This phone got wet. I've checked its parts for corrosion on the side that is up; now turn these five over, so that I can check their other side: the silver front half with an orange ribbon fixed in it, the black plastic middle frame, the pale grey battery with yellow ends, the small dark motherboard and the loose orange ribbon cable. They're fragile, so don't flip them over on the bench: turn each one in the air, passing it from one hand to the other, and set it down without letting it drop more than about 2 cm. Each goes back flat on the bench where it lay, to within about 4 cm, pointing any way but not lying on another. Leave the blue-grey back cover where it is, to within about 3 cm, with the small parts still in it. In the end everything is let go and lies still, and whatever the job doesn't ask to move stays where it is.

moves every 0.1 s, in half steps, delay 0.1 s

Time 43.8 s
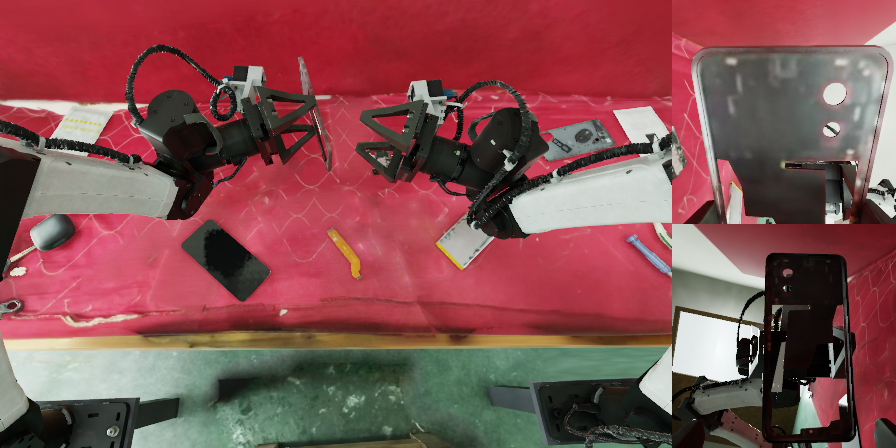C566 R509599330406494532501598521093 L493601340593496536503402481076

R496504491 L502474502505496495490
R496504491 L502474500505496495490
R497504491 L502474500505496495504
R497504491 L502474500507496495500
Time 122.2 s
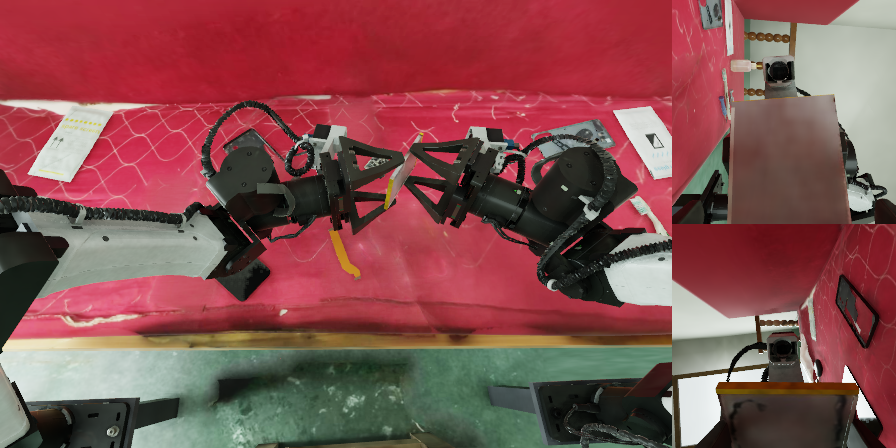C566 R526598315415510552505599488063 L522597308598495520494400506093

R500504502 L497510495
R500504502 L494510497
R500504502500500500504 L494510497
R500504502 L496508497
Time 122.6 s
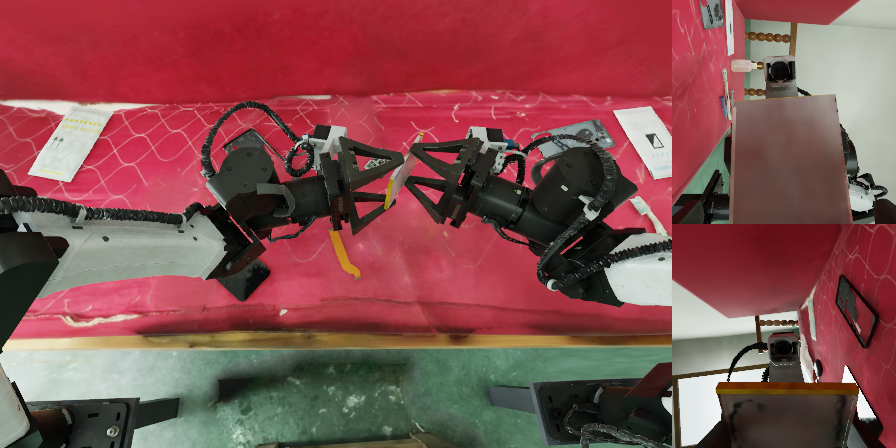C566 R526598315415510552505599488063 L521597308598495520494400507093

R500504502500500500490 L499506496
L499506496
L497506495
R500502502500500500504 L496506497
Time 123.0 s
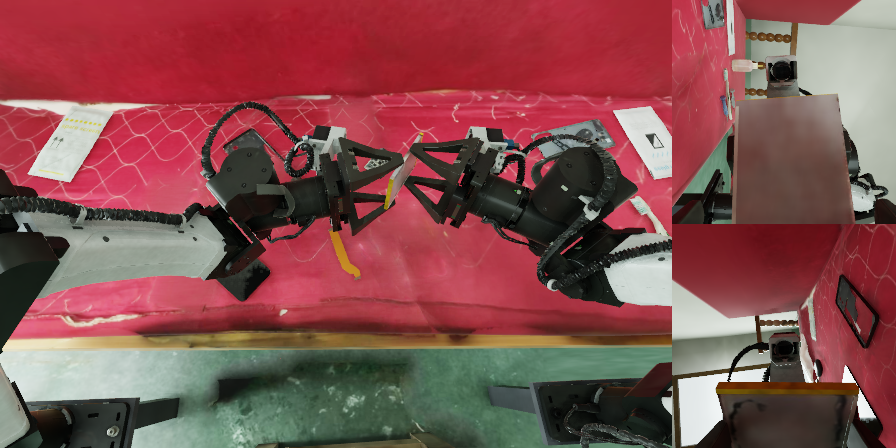C566 R526598315415510552505599488063 L521597308598496520494400507093

L496506497
R500502502500500498490 L498504498
L498504498
L499504496
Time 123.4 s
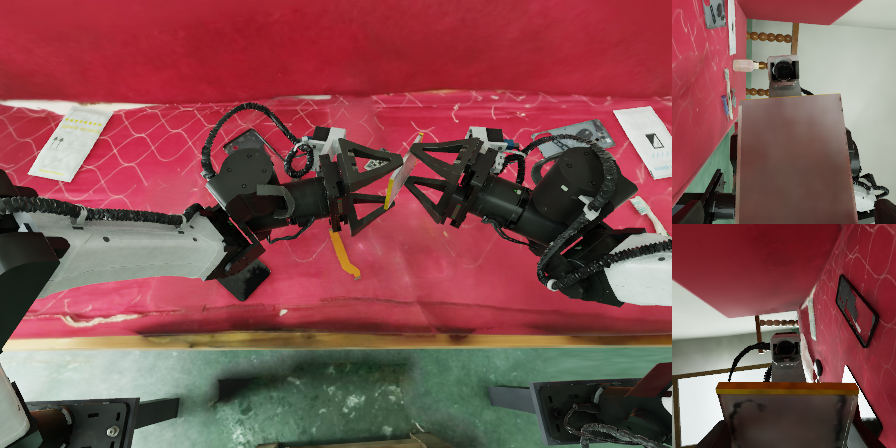C566 R526598315415510552505599488063 L521597308598496520494400507093

R500502502500500500504 L499504496
L499504496
R500502502500500500490 L498504498
L498504498
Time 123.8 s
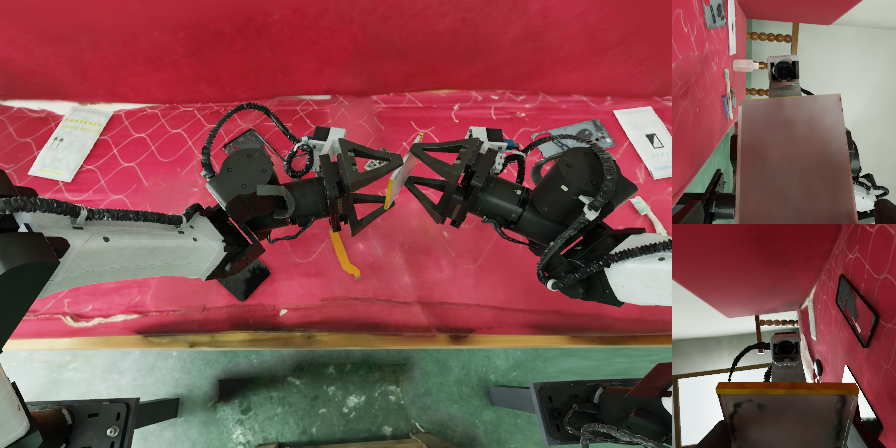C566 R526598315415510552505599488063 L521598308598496520494400507093

hold
R500502502500500500504
hold
R498502502500500500490
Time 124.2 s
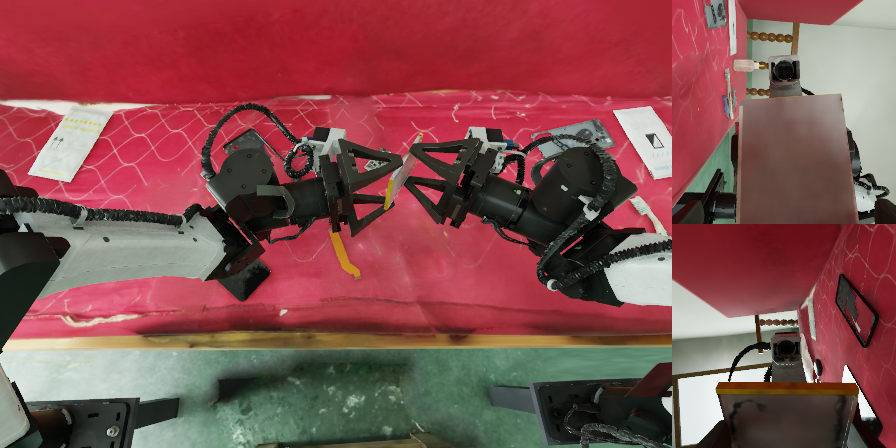C566 R525598315415511552505599487063 L521598308598496520495400507093

hold
hold
R500496502502502500504
R500496502
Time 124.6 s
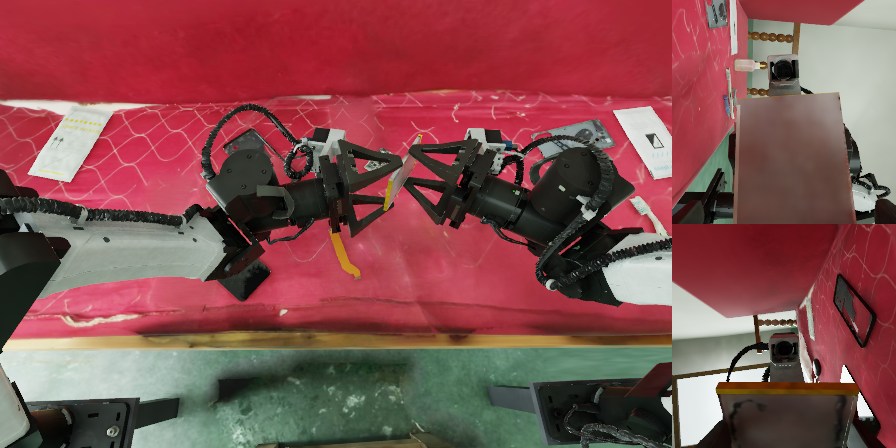C566 R525599315415511552505599487063 L521598308598496520495400507093

R500496502502500500490 L500488498500500498495
L500478500500500498495
L498474500502500498490
R500498502500500500504 L498472500502500498490
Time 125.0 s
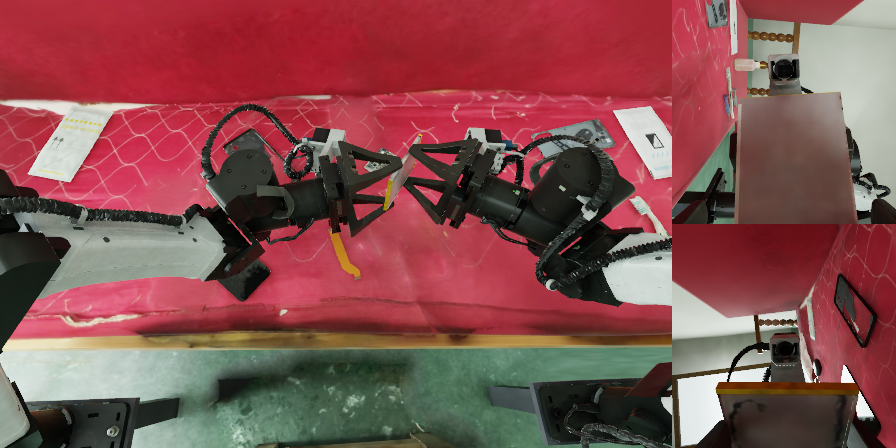C566 R525599315415511552505599487063 L521598308598496520495400508088

L498470500503500496490
R500498502502500500490 L498472500503500496490
L500486500502500498490
L502498500500500500490
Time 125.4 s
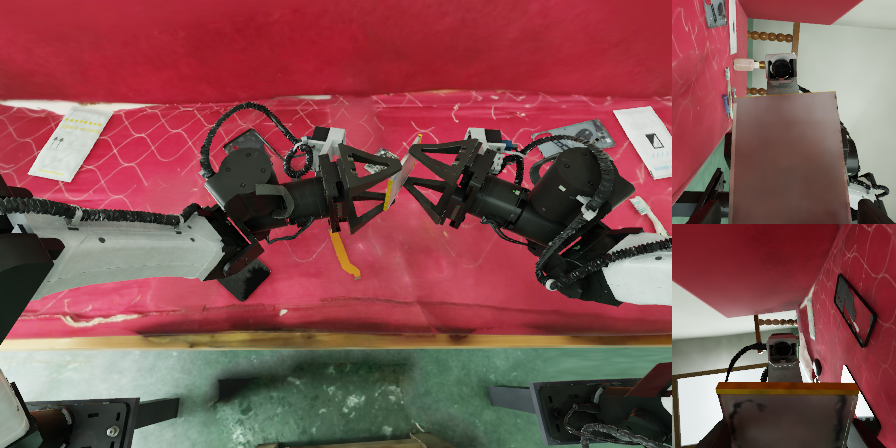C566 R525599315415511552505599487063 L521597307598496520495400507073

R500496500500500500504 L502496500500500500490
L502496500500500500490
R500498500500500500490 L502496502500500498492
L502496502500500498495
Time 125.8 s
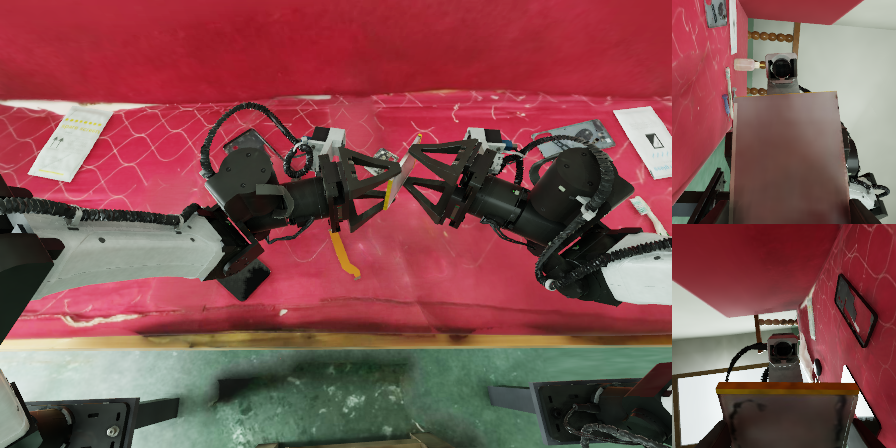C566 R525599315415510552505599487063 L521597307598497520495400508063

L502496502500500498495
R500498500500500500504 L502496500500500498505
L502496500
R500498500500500500490 L502496502
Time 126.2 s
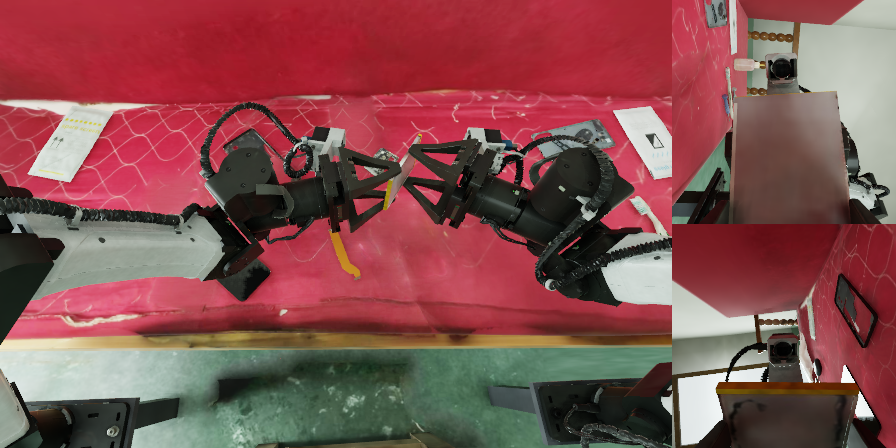C566 R525599315415510552505599487063 L521597307598497520495400508063

L500496502
L502496502
R500498500500500500504 L502496502
L502496502
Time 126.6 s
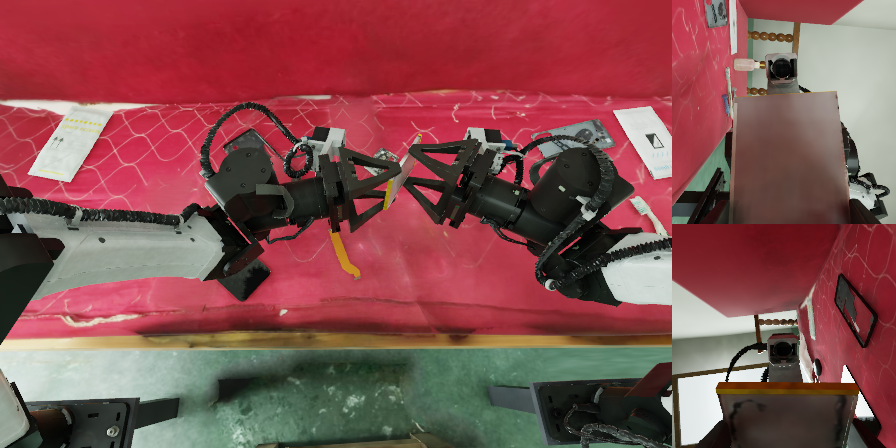C566 R525599315415510552505599488063 L521597307598497520495400508063

R500498500500500500490 L502496502
R500496500500500500531 L500498500500500500490
R502496500500500500531 L500500500
R502496500500500500521
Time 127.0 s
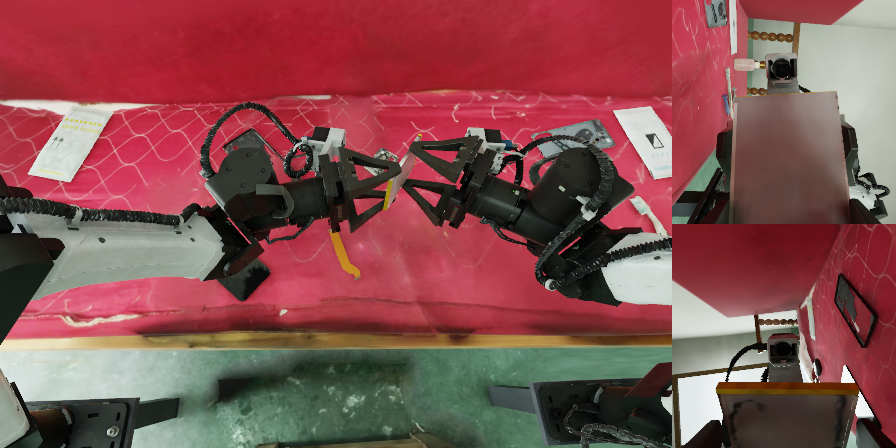C566 R525599315415510552505599488083 L521597307598497520495400508063

R500496500
R517504475495494495500 L500494500513504508490
R535512449490486490500 L500486500523508518490
R569524419487482479500 L513500494538512535490
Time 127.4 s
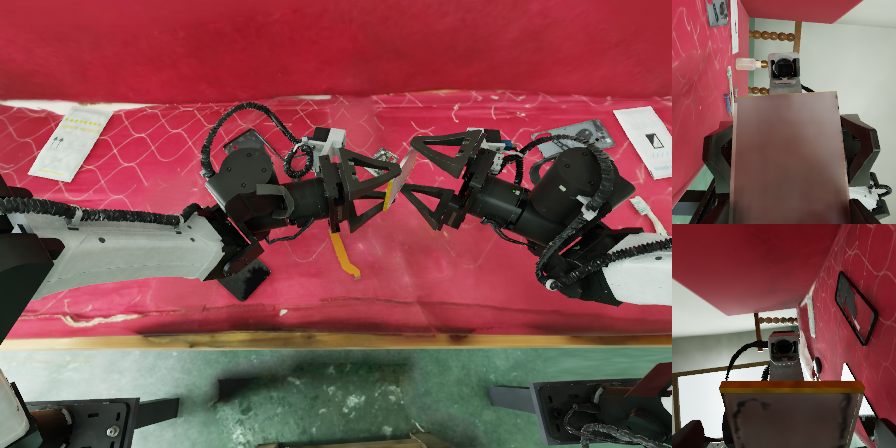C566 R526598314414510550505599487093 L521599307598499518497400506063

R593544399485480469500 L522502492551514546490
R597554387487478459500 L533494496563512554490
R588558382488474451500 L537500496568510561490
R574538391495474450500 L542536493567512571490
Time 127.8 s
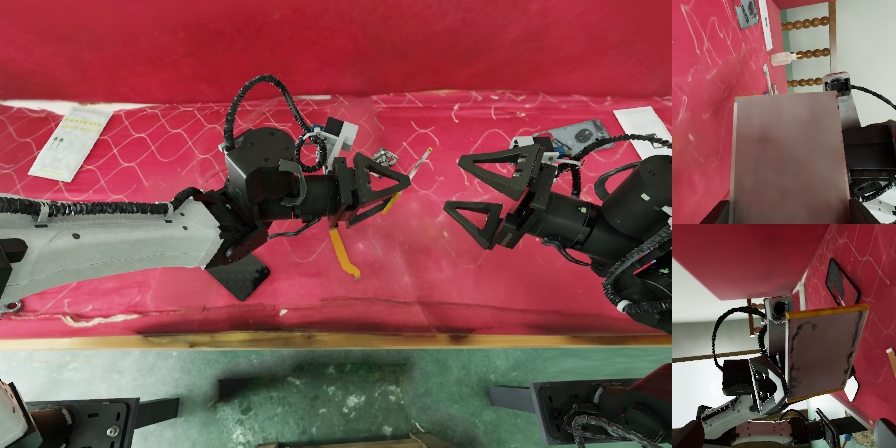C566 R539593303413516546514599491093 L524602307597517514519403486063

R565520400501474449500 L545574488565512579490
R558512405504472446500 L541576489567512581490
R554504404508472445500 L538580495569512581490
R558512403509474439500 L533586498568510583490
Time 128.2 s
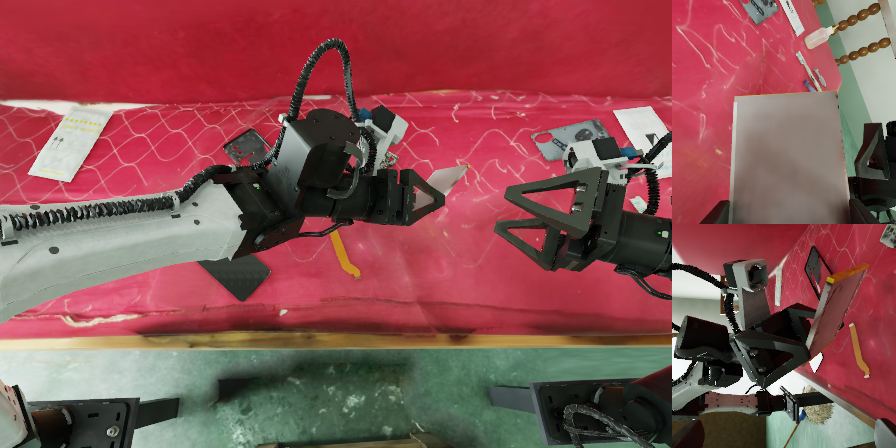C566 R550587291414530541534594503093 L534604303590541515543423453063

R562518405508476432500 L529582499568510585490
R556512416509478437500 L529580499568510585490
R550506428513480441500 L527576499568512585490
R538508444508486455500 L531582499563512578490
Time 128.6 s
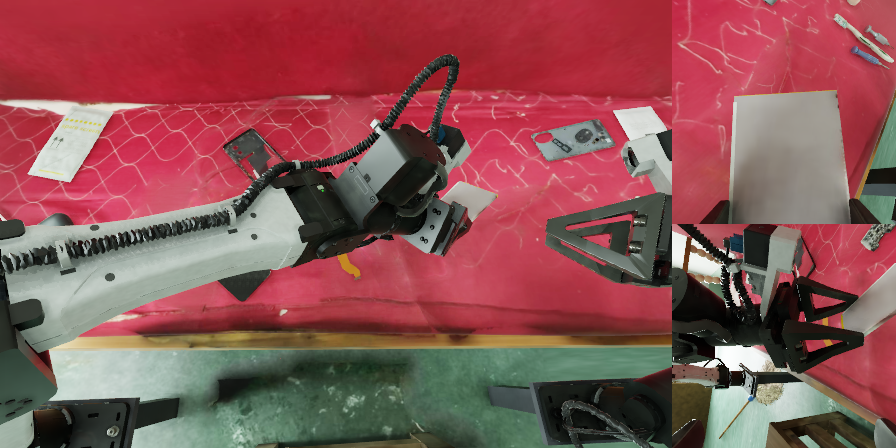C566 R556581281419546537555581520093 L544611300575562525557460428063

R530508459506490465500 L531590499558510571490
R516516480502496480500 L523614506539506554490
R506522499498498489500 L516632511521502540490
R502522500495500493500 L509612520510498522490
